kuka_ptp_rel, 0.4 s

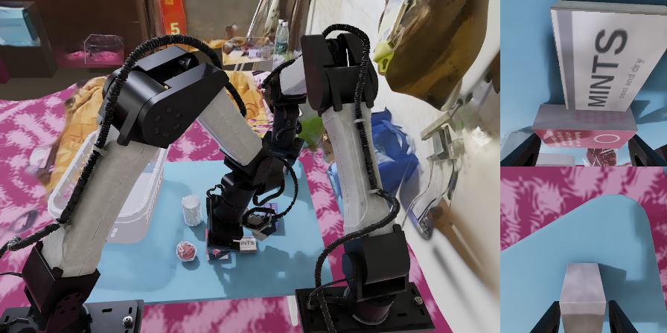R joints 8 142 99 -49 0 35, 437 -168 30, -3 -1 -100, -45 -89 2, 45. L joints -52 130 72 -47 -12 36, 217 11 25, 0 33 -95, -100 -2 -1, 81. Camera -249 0 666, 73 -9 -67, -9 -100 4

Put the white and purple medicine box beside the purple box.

R: PTP_REL {A1 0.09, A2 0.01, A3 0.12, A4 -0.07, A5 0.11, A6 0.17}
R: GRIP(36.7)
L: PTP_REL {A1 0.14, A2 -0.27, A3 -0.30, A4 0.29, A5 0.19, A6 0.24}
L: GRIP(82.7)
